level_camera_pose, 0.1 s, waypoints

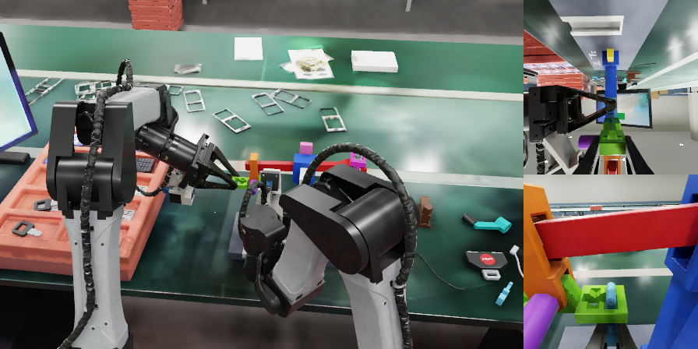R 21 602 644, 12 7 99, 99 1 -12, 9. L -57 569 658, 85 51 -10, 12 0 99, 24. Camera 730, 0 64 76, 100 0 0
R505651411512507599599501488009 L486642415585551490512500599024

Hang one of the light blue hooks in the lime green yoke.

R505650412511507599599501489000 L486642415585551490511500599000
